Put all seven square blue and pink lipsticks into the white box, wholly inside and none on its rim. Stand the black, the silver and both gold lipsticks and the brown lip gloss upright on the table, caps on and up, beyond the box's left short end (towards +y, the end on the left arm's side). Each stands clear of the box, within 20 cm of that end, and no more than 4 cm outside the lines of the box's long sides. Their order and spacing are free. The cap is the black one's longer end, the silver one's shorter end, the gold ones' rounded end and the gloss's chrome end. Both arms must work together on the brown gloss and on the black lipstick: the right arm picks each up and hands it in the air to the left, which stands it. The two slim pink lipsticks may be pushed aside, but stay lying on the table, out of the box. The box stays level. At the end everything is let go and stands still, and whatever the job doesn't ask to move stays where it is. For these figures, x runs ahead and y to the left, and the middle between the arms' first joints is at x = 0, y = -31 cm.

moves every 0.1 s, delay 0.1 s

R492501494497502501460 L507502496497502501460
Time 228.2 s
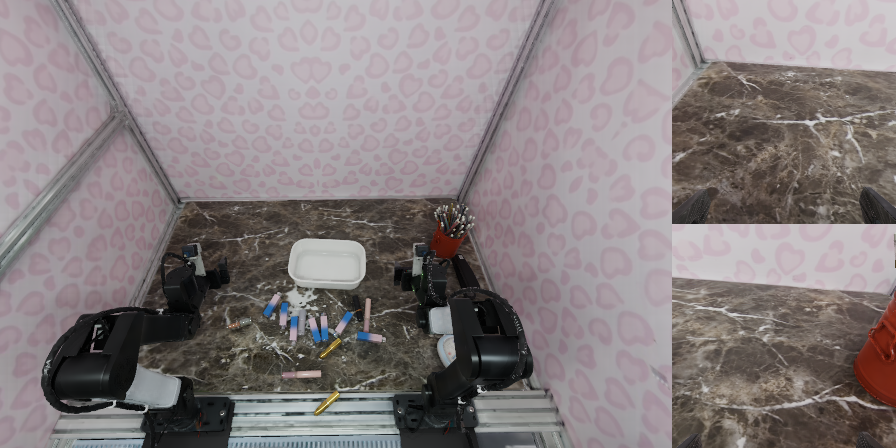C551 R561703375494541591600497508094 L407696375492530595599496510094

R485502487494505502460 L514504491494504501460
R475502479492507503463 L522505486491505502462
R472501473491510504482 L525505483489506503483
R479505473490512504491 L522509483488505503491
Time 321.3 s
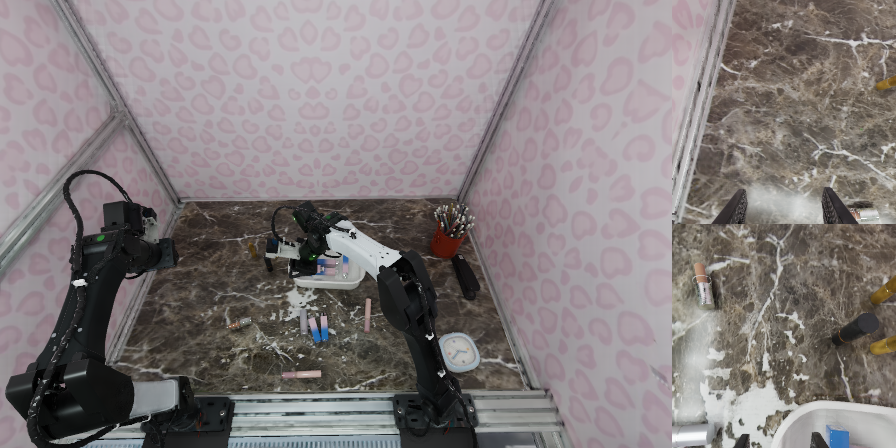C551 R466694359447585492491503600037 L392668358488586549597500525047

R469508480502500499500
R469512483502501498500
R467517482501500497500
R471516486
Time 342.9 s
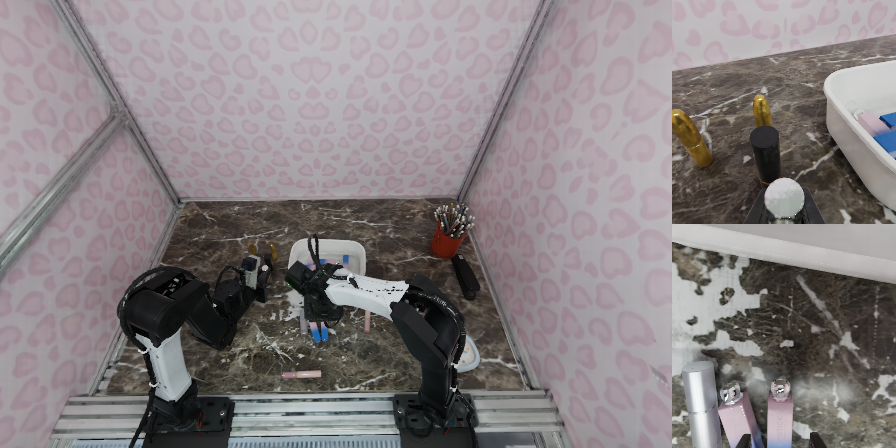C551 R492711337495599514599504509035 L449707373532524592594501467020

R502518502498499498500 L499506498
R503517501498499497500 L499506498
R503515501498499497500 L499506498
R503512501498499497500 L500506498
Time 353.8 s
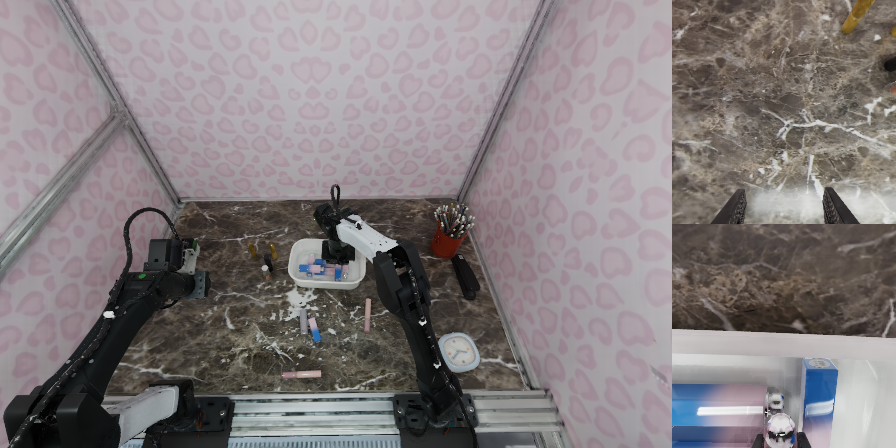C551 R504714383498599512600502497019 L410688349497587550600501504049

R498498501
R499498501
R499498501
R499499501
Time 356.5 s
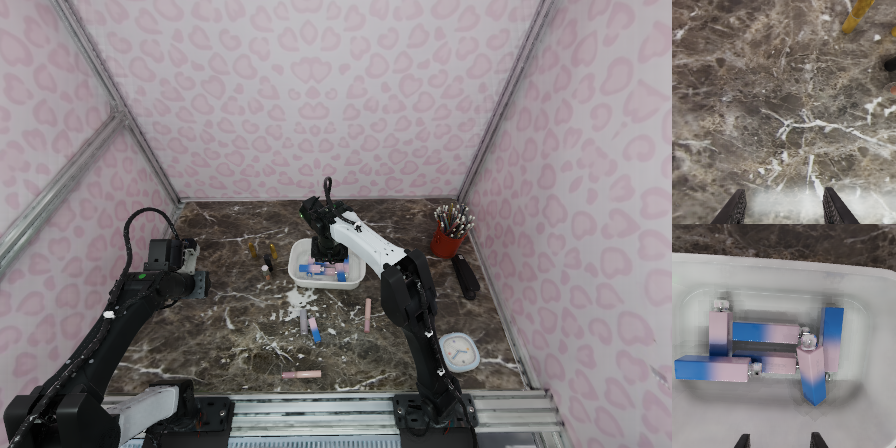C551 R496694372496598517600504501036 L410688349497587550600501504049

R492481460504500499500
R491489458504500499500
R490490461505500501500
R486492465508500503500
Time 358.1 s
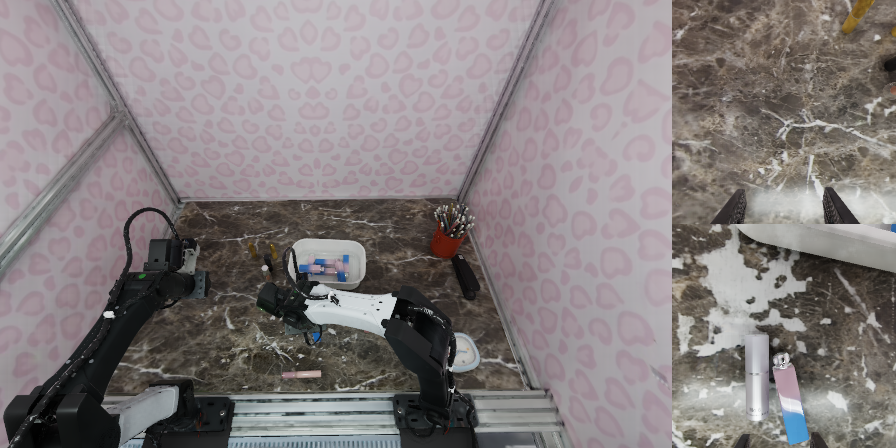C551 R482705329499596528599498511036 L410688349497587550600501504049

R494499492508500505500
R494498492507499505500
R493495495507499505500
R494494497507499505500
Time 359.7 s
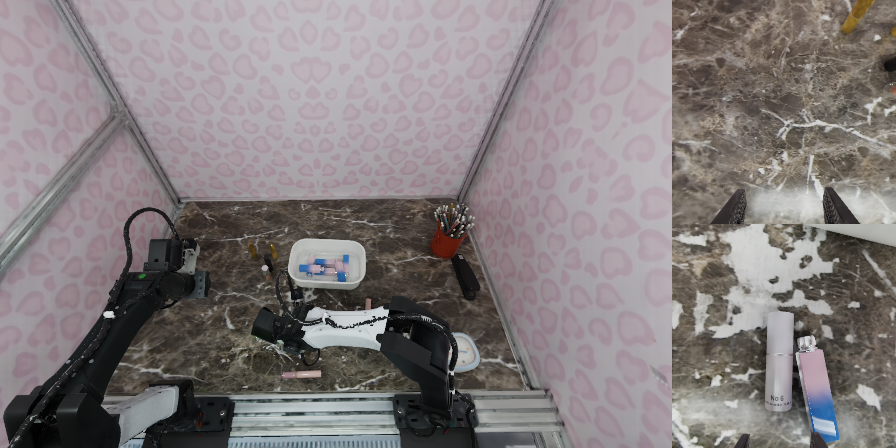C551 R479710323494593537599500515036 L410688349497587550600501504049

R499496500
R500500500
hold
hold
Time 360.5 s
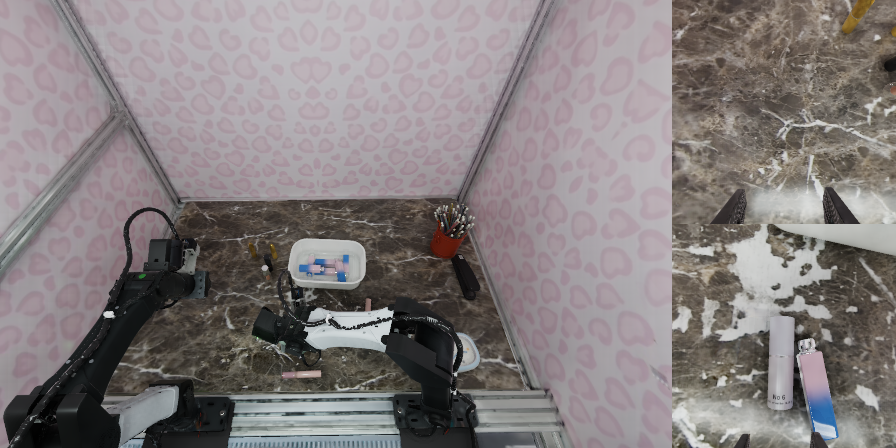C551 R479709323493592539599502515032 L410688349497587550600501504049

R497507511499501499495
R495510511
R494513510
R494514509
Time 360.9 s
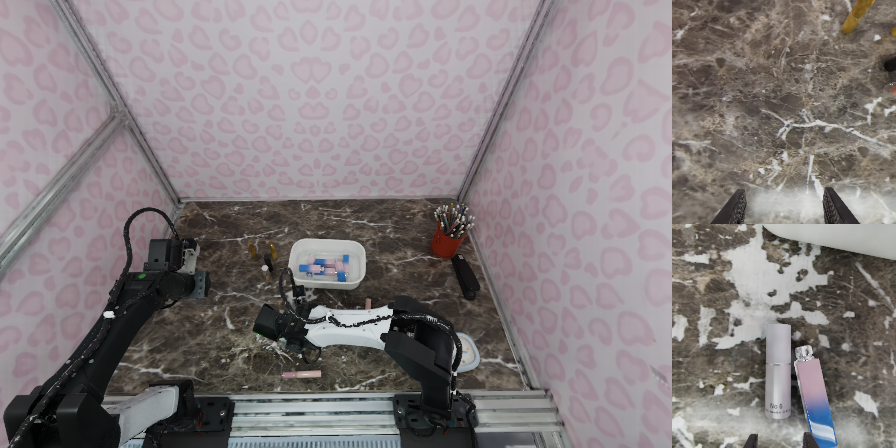C551 R479710325493592540599502513027 L410688349497587550600501504049

R494513507
R495513505
R496515504
R498515503
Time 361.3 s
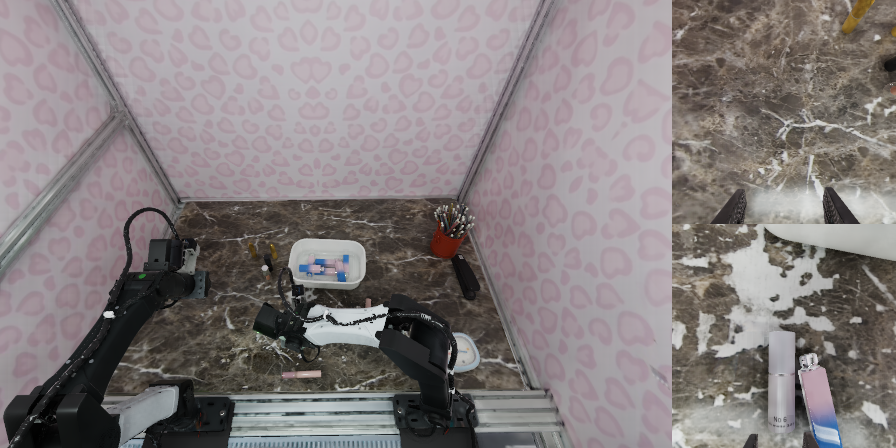C551 R478711326492591540599503513027 L410688349497587550600501504049

R499515502
R501514502498498498500
R502514501498498497500
R503513501498498497500
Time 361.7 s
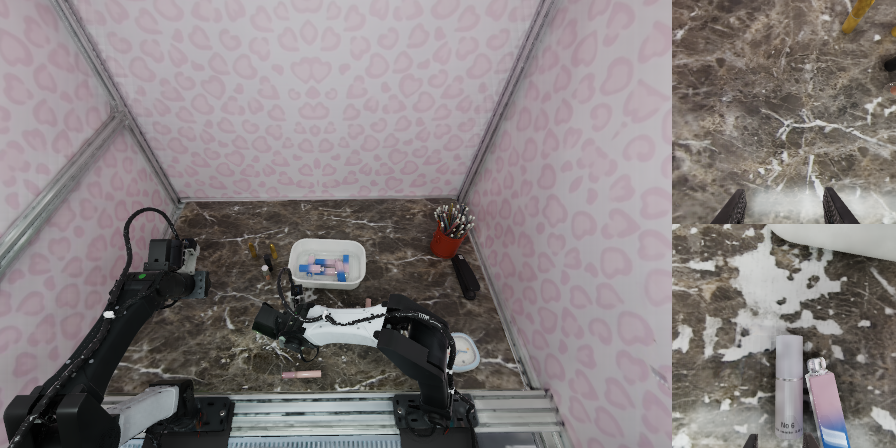C551 R477712326491591541599504513027 L410688349497587550600501504049

R502511501498499497500
R502510500498499497500
R501508499
R500503498
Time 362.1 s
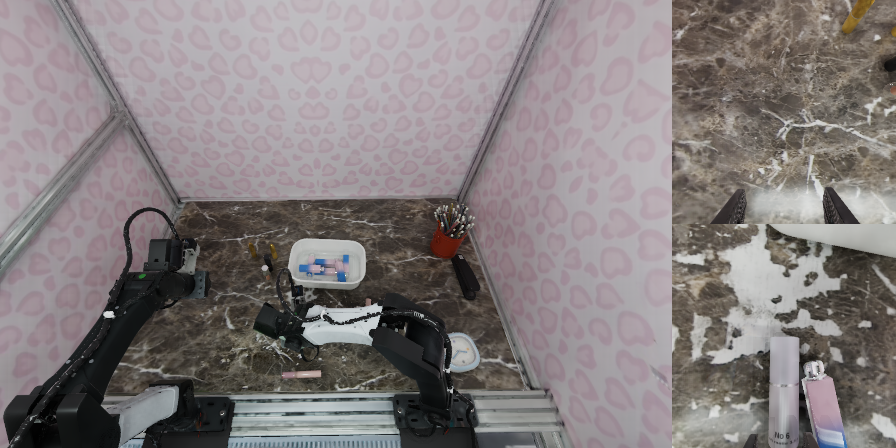C551 R478714327493591540599501514027 L410688349497587550600501504049

hold
hold
hold
hold
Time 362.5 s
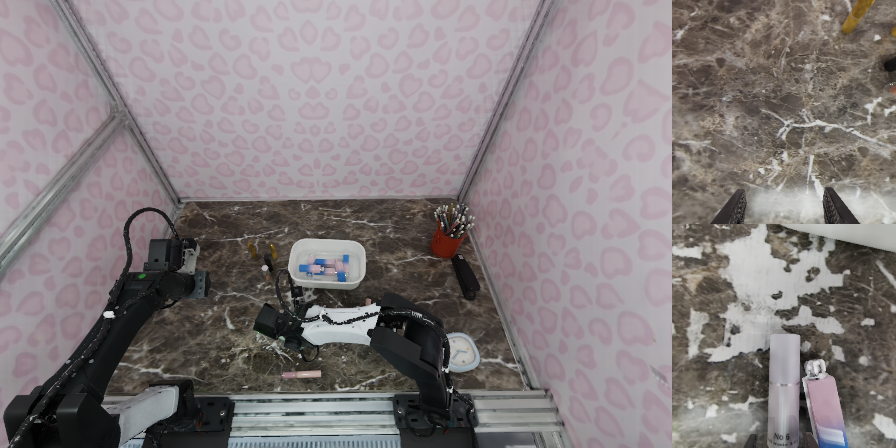C551 R478715327493592539599501514027 L410688349497587550600501504049

hold
R500503501
R500506502
R500509503
R501510502
R502512501
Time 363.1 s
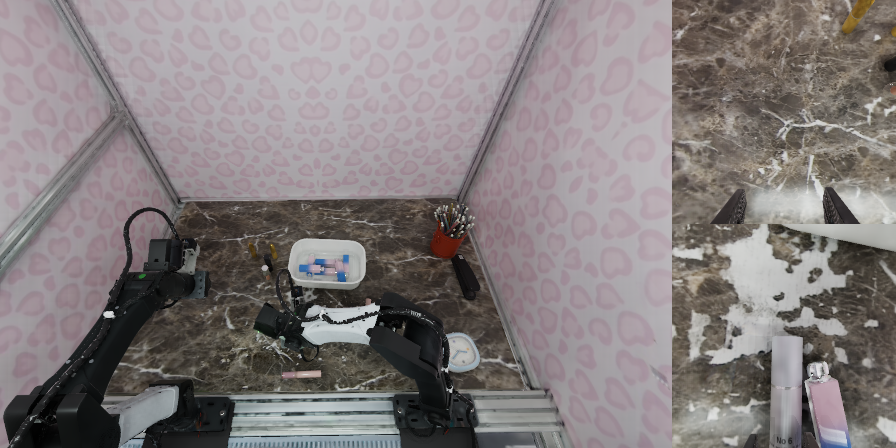C551 R477716327493592539599502514027 L410688349497587550600501504049

R501512500
R500511501
R500508501
R500506501
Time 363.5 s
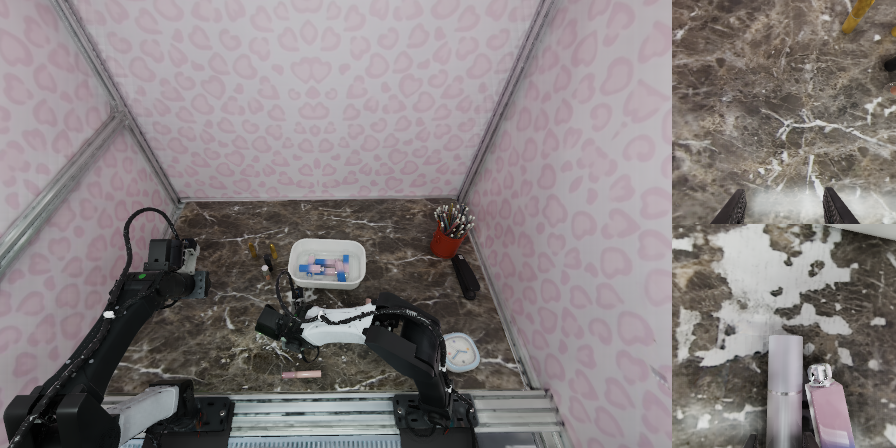C551 R478718327493592539599501514027 L410688349497587550600501504049

R501504500
R501504500
R502504500
R502503500
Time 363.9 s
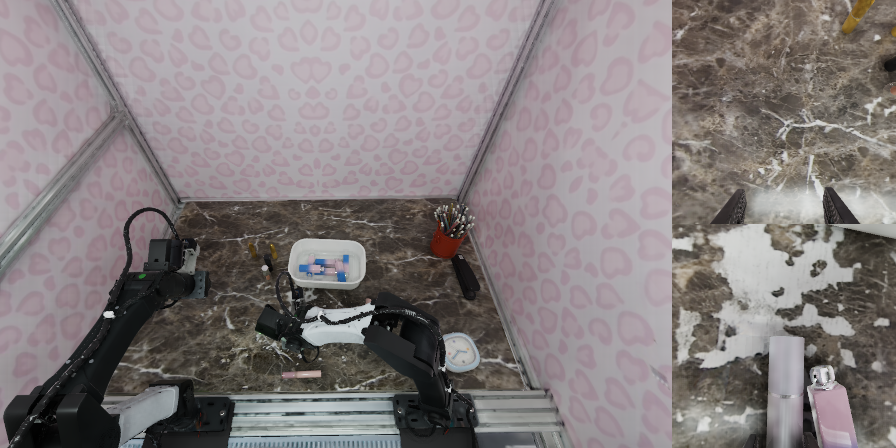C551 R477719327493592539599502514027 L410688349497587550600501504049

R502503500
R501502500
hold
hold
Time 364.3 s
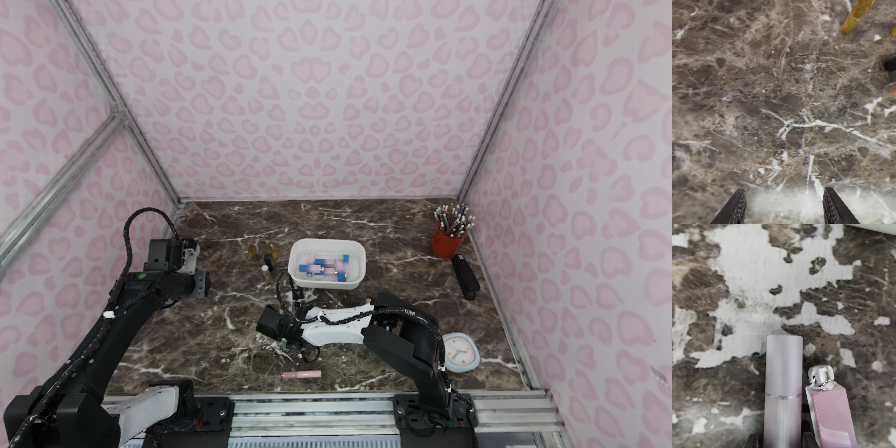C551 R478719327493592539599502514027 L410688349497587550600501504049

hold
hold
R500500500500500500472 L500500500500500500491
R500500500500500500472 L500500500500500500491
R500500500500500500480 L500500500500500500494
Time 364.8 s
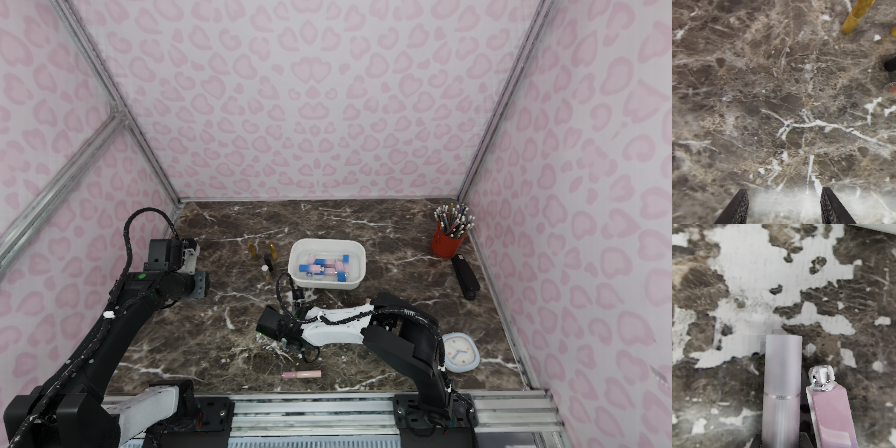C551 R478719327493592539599502514020 L410688349497587550600501504041

R500500500500500500480
R500500500500500500480
hold
R500490500 L507499500500501496500
R500480500 L514498499500502492500
R498470503500498505490 L523496498500504487500
R494460505500496511490 L530495498499505483500
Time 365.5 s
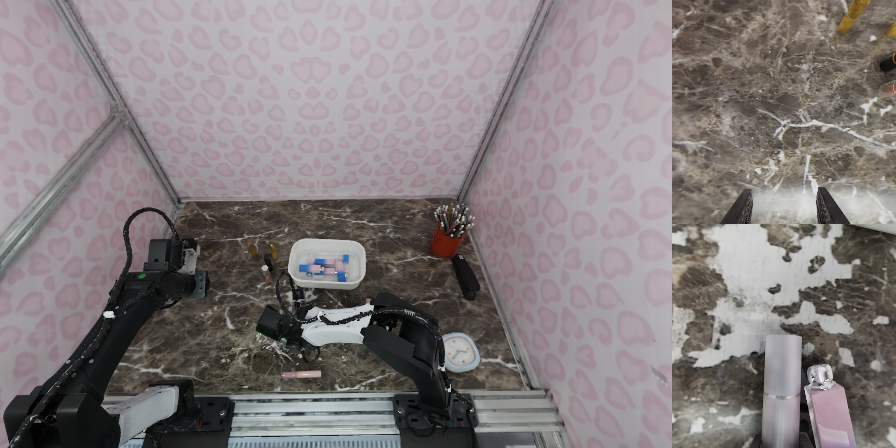C551 R479719327495592538599500514020 L412688349502587550600496503041

R490453508501493519490 L537493497499506480500
R489453509501490524490 L541492496499506478500
R486459508501488527490 L543492495498506477500
R482462508501487528490 L542492495498506476500
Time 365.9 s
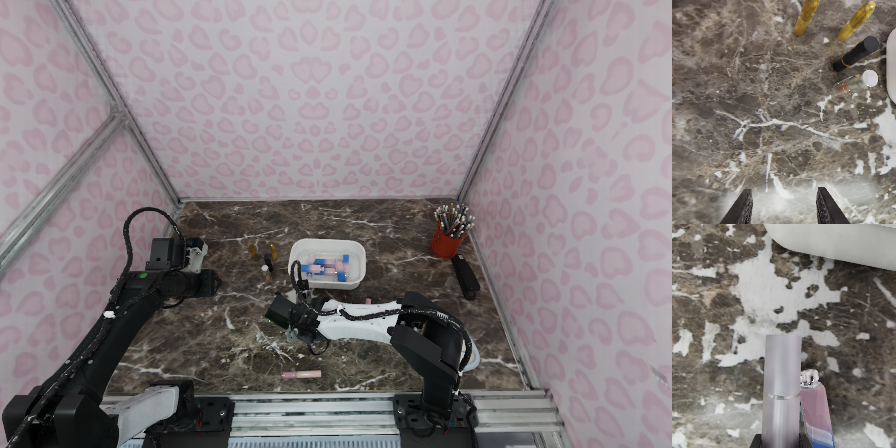C551 R479710329480591537597514519020 L421686349518585549598481498041

R477463507501486529490 L541492495498506476500
R474460508501485531490 L540492496499506476500
R474459508502485532490 L539492497499506476500
R474458508503485533490 L538494496499507475500
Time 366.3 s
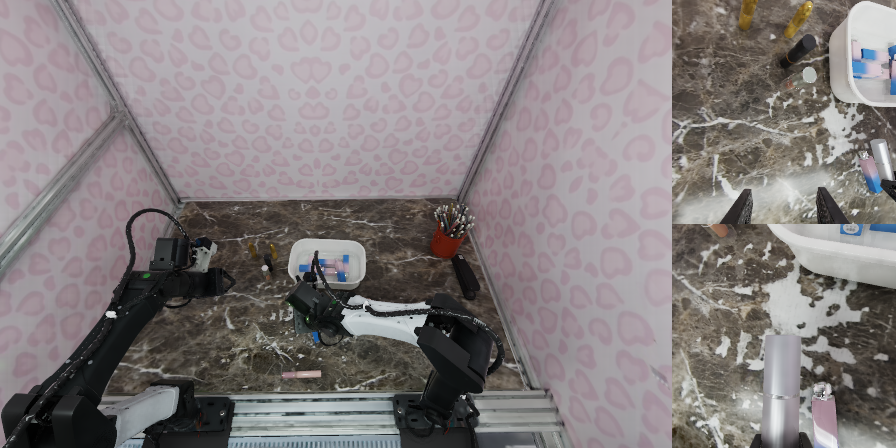C551 R479704333455584530588538527020 L433683348540579547591458493041

R474457506503484533490 L536496495498507475500
R473455506504484534490 L535497495498507475500
R474454505505484534490 L533496495498508476500
R475453504505484535490 L532495496498508476500
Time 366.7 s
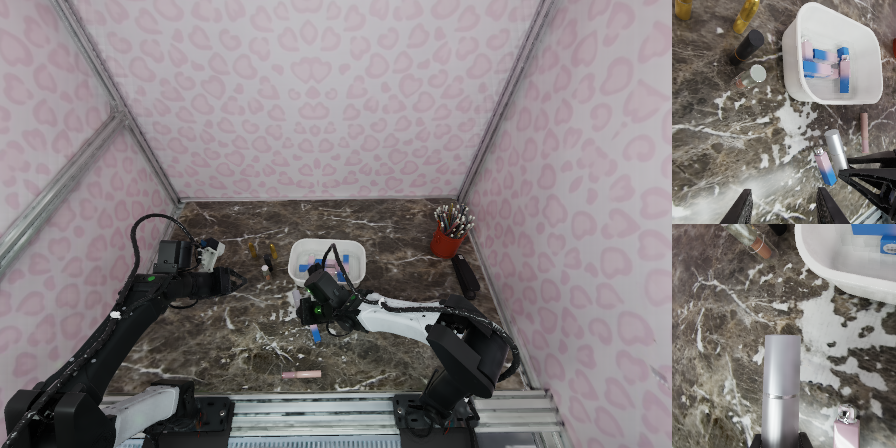C551 R477701335434571523574558533020 L441682348558568544579439490041

R476452503506483535490 L530494496499508475500
R477451503506483535490 L529494496499508475500
R479456501507486528490 L521494496500507481500
R481461500506487526490 L519493497500507482500
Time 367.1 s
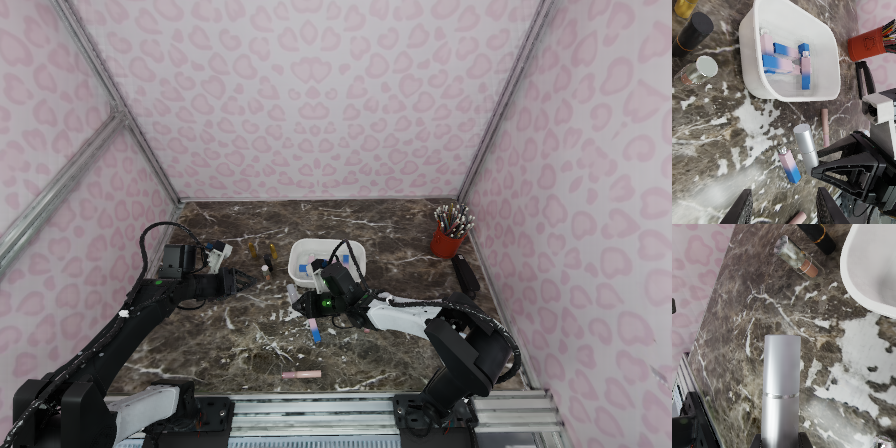C551 R475696338417554517556574538020 L447681347572557540566426488041

R483466499505488524490 L518493497500506482500
R487470499504489521490 L516496496499506484500
R489471500504491519490 L514496495499506484500
R489470499504492518490 L514494496500506484500
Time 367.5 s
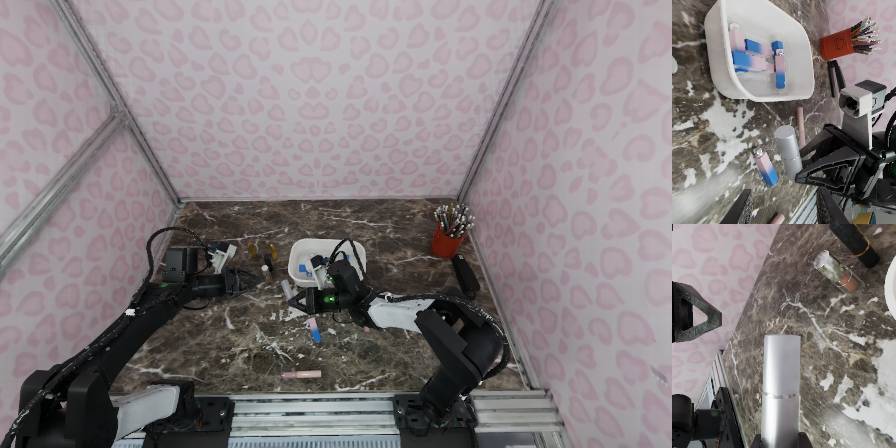C551 R473693338409540510540581543020 L451680347581546537554417486041

R490471499504492517490 L513496495500506485500
R492475498503494513490 L512496496500506486500
R494478498503495510490 L512495496501505486500
R495480497503496508490 L510495496501505489500
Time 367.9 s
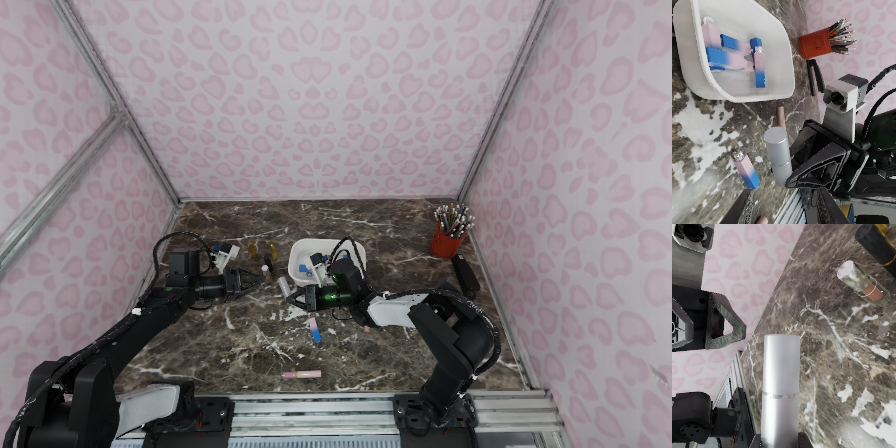C551 R472690339405531507530584545020 L454679347587536534543411485041

R495482498503497507490 L507496495501504492500
R496483498503498506490 L505496496501503495500
R497486499503498505490 L504498495500503497500
R498490499502499503490 L503501494499503498500
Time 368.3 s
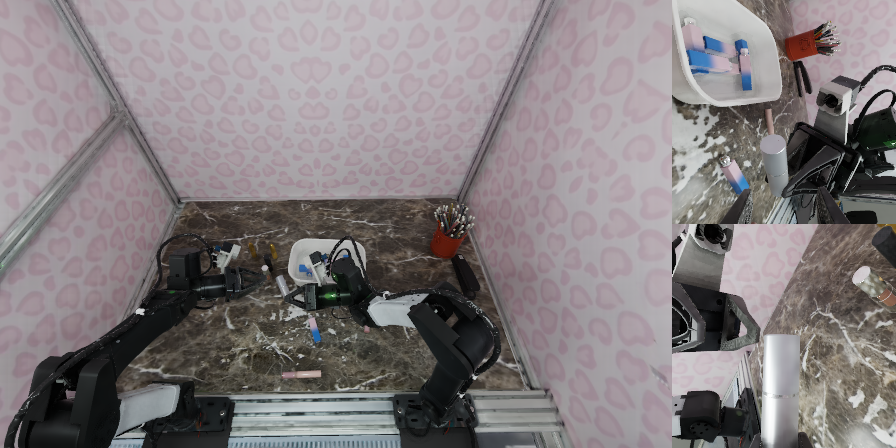C551 R471688339404527505526585546020 L455678348589531534538409483040

R499493499 L503501494499503498500
R499495499 L503502495
R499496500 L502502496
R500497500 L501501498
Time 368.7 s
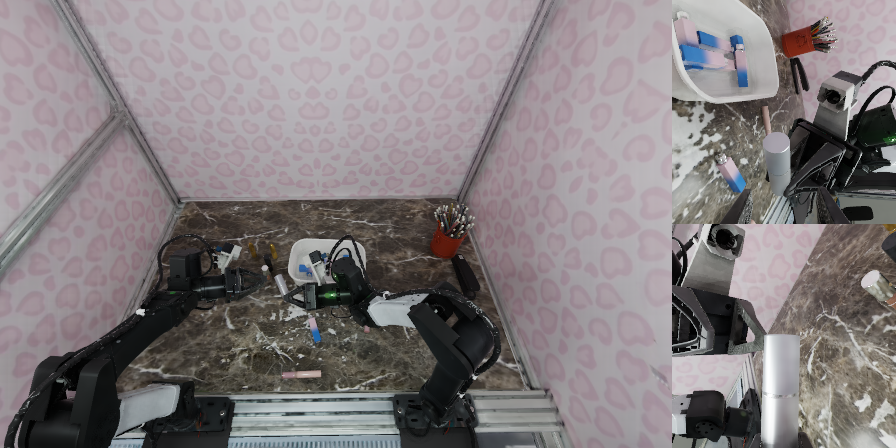C551 R470686339403525505524585547020 L456678346590529532536408483040

R500497501
R500497500
R500497500
R500497501
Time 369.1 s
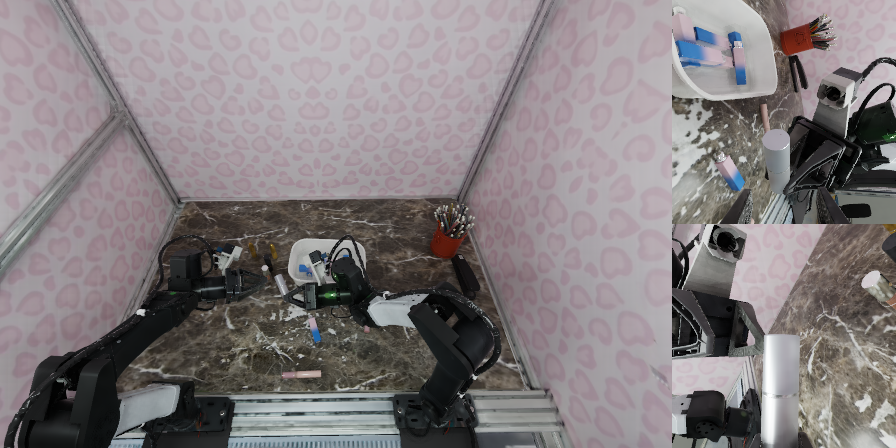C551 R471686338403525505524585547020 L456678346591529531535408483040

hold
hold
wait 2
L506503503
L513505505
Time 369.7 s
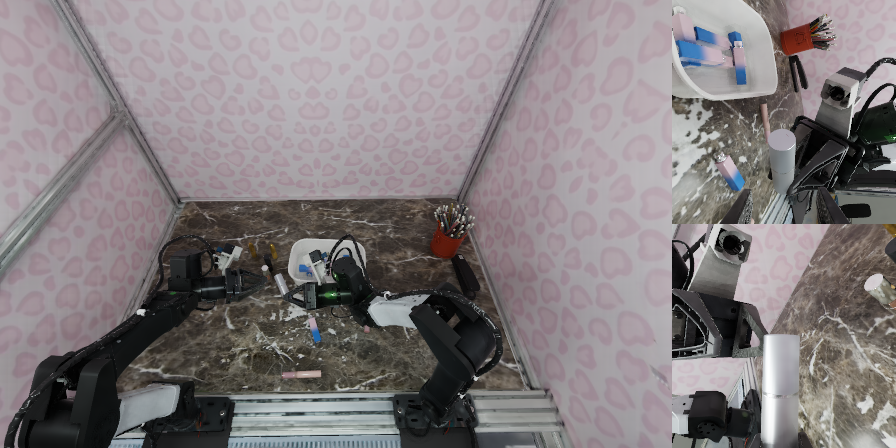C551 R471685338403524505524585548020 L456678346591529531535408483040

L517507507
L515506509
L510503511502497501500
L507502511502496501500
